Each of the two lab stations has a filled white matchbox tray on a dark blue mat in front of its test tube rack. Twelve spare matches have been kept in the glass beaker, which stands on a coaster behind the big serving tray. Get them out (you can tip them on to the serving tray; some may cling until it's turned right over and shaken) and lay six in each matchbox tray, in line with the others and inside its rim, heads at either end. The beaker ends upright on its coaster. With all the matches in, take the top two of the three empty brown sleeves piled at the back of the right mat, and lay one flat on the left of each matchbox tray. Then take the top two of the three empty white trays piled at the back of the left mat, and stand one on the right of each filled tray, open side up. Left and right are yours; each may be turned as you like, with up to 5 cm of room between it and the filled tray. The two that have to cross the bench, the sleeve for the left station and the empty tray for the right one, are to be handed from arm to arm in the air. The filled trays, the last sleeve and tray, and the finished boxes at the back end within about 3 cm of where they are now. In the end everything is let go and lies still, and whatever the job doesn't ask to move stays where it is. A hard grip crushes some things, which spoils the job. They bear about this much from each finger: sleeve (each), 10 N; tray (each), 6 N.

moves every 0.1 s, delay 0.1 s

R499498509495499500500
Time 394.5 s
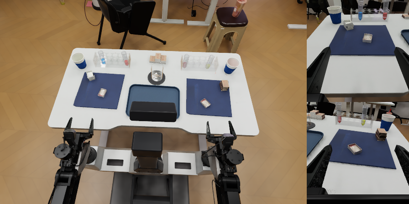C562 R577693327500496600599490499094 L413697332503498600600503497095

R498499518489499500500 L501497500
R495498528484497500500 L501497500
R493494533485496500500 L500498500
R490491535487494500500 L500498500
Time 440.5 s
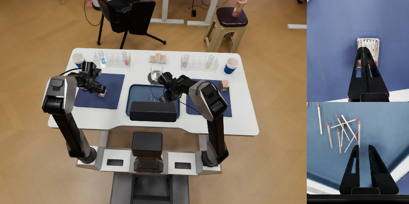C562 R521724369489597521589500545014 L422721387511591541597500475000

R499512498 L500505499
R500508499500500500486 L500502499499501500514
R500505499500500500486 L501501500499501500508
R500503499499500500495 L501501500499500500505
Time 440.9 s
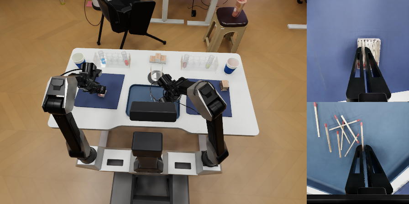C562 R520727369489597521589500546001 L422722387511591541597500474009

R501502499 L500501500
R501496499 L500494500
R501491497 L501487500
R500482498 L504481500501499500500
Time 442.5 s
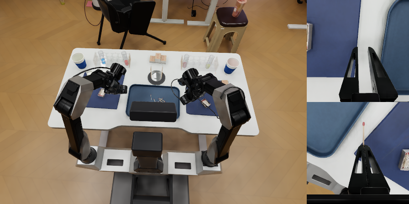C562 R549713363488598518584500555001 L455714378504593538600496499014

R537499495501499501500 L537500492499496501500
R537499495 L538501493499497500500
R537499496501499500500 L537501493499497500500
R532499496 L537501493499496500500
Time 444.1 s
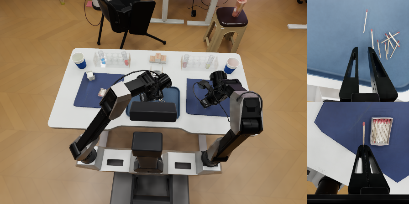C562 R570713360488597519583499556001 L497715368496595532597496523014

L508499498501499500500
L509500498
L509500498
L509500498500499501500
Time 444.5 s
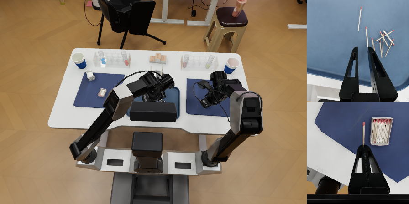C562 R570713359488597519583499556001 L500715367496595532597496524014

L508500498
L507501499
L503500499
hold
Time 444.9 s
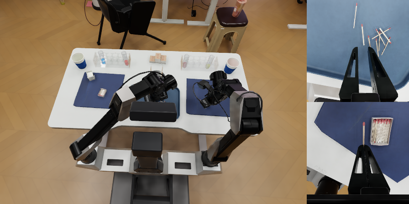C562 R570713359488597519583499556001 L502715367495595532597496525014

hold
hold
R506505503500499500500 L499505505498497497500
R511510506 L498512511496495494500
R517516508 L494516515494493493500
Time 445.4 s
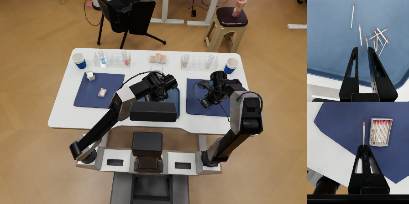C562 R572713361487597520581498558001 L503717368499595530596493527014

R519521509 L492515516494492493500
R513521505 L496513509497495496500
R506519502 L499512502
R502514499 L501512497
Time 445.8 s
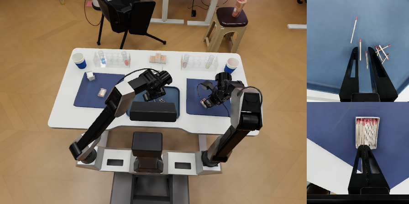C562 R577720363488597520582498557001 L501723373502597525593489535014

R501511499 L502512496
R500506500 L501510497
R500504500 L500509498
R500502500499500500514 L500505499500500500486
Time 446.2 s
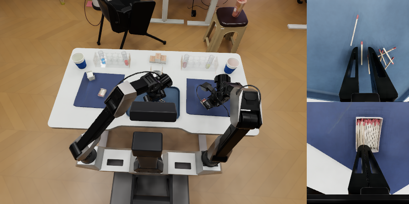C562 R577722363487597520582499558001 L502726372503597526593488535014

R500501500499500500508 L500505499499500500486
R500501500499500500505 L500504499499501501495
R500501500 L500503499
R500494500 L500498498
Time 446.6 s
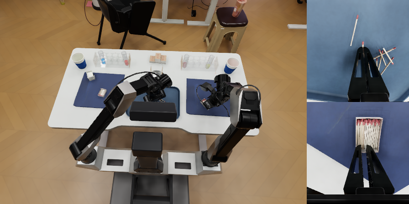C562 R577723363487597519582499558007 L502727372503597526593488535000

R500487500 L500493497
R497481501 L500484497499502501500
R494478501501501500500 L502476499500504500500
R483480502502502500500 L497469501501507500500
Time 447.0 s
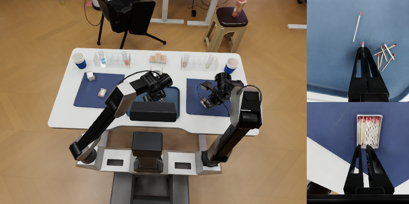C562 R576718362487598517582501557007 L501722371501597524594491533000

R472485501501502500500 L490467502501509500500
R465493499501501500507 L479474504500509500500
R464497499501500500507 L469482506500508500500
R463498500501500500505 L461489504500507501500
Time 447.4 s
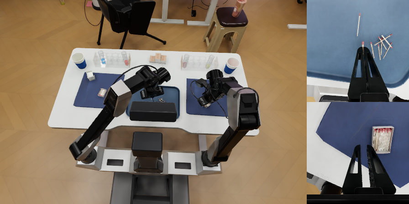C562 R564714362487597518584501554013 L495713372503597524598492519000

R463499500 L460495502500507501500
R463499501501500499500 L460498502499506501500
R464500500 L459499502499506502500
R463500500500500500500 L460498503500506502500
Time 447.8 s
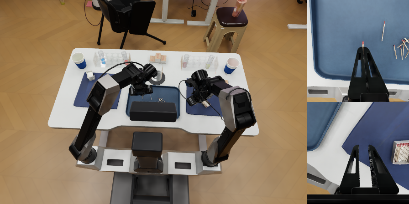C562 R550714363488597519585500552014 L481713374503597524599494508000

R463501500 L461498502500506501500
R463501500500501500500 L461498503500506500500
R463501499 L460498503500506501500
R464500499501500499500 L461498503500506501500
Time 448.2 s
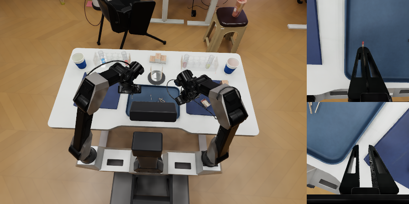C562 R536714363487597520587501550014 L466713375504597523600497498000

R464500499501501499500 L462498503500506501500
R463500499 L461498503500506501500
R463501499 L461498503500505500500
R463501499500501500500 L461498503500505500500
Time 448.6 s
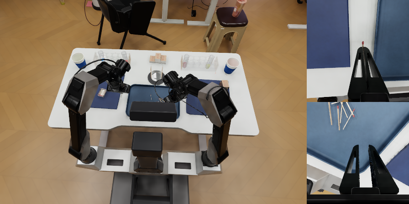C562 R521714363488597520588501548014 L450713377505598522599498486000

R465501499 L463498503500505501500
R477500500 L476498502
R484500500 L481498502500502500500
R488499500 L481498502501504500500
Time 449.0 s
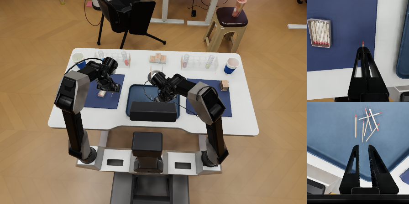C562 R512714363488597520588501548014 L442713378505598521598499480000

R488500501500501500500 L479498502501503500500
R490500500 L483498501500502500500
R494500500 L491498501
R497500500 L492498501501501500500
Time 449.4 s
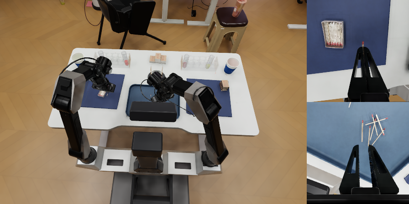C562 R509714363488597520588501548014 L435713379505598521597500478000

L492498501
L491498500500501500500
L492498501500502500500
L492498501
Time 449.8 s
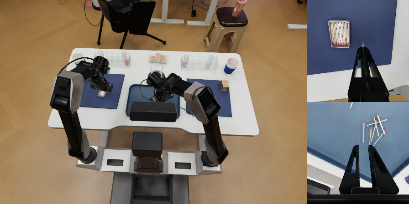C562 R508714364488597520588501547014 L433713379505598521597501475000

L491498501500501499500
L494498500
L497498500
L499498500
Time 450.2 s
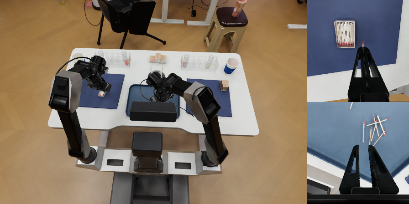C562 R508714364488597520588501547014 L431713380506598521597500474000

L500498500
L500498500
L500498500
L499498500
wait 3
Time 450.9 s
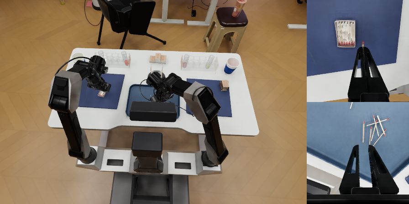C562 R508714364488597520588501547014 L430713380506598521597500474000

hold
R500506503 L495504505
R499513507 L489509509
R499517509 L482515514
R500519509 L479520517
R500517505 L485521512
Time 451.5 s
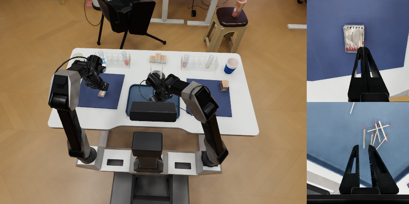C562 R507719366488597520588501547014 L425717384506598521596500473000

R499515501 L492520506
R499514498 L498515501
R498513497 L500512499
R499512498 L500508500
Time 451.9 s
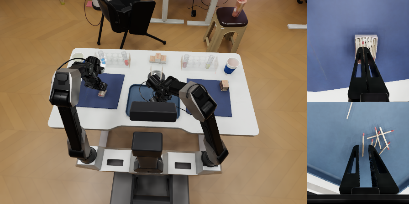C562 R507725366488597520588501547014 L423722386506597521597500474000

R499511498 L500505500
R500507500500500500486 L500502500500500501514
R500504500500500500486 L500502500500500501508
R500502499500500500495 L500501499500500500505
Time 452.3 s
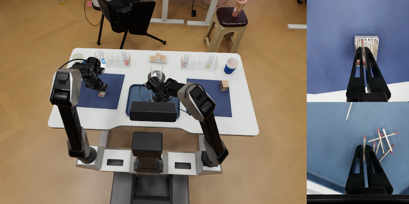C562 R507727366488597521588500547001 L423723386506598521597500474009

R501502499 L500500500
R501496498 L500493500
R501490497 L500487500
R501481498 L503481501501499500500
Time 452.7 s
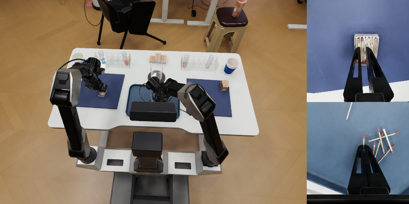C562 R508727365490597520588500547001 L423722385506598520597499474007

R499476500 L507477501502497500500
R504468501501499501499 L519481500502495501500
R509464501501498501499 L530486498503495501500
R520471501501497502499 L536494496502497500507
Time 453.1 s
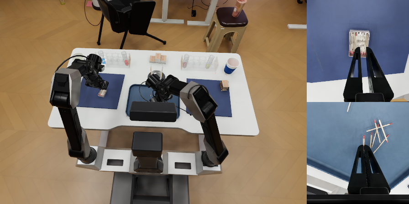C562 R509717364491598519587499549001 L429715385504597522598500481007

R528479501501498502499 L537497495502497500507
R536489499 L537499495502497501505
R537495498501499501499 L537499495502497501500
R537497498 L537499496502497500500
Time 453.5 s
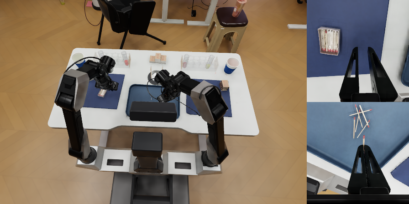C562 R521713364489598519586500552001 L442714382503597524599500487014

R538498498500499501499 L537501496502497500500
R537498498 L537502496502497501500
R538498499 L537501496501497501500
R537497498501499501499 L538501495501497501500
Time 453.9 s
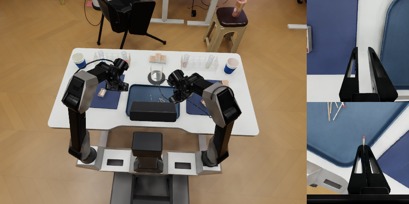C562 R535713363488598518585500553001 L456714380501596526600500494014

R537498498 L538501496502497501500
R537498498 L538501495502498500500
R537498499501500500499 L537501495501497500500
R537498499 L537501495501496501500
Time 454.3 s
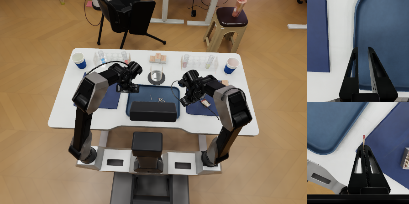C562 R549713361488598518583500556001 L470714378500596528600500500014

R537498498501500501499 L538501496502497501500
R537498498501499501499 L538501495502497500500
R535498499 L536501495502497500500
R523498499 L524501498
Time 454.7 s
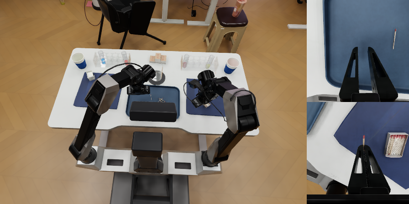C562 R563713360487598518582500558001 L483714376498595530600500507014

R516498499 L521501498501499501500
R513499499 L518500498501497501500
R513499499 L520501498
R511498499501500501499 L517501498501499500500
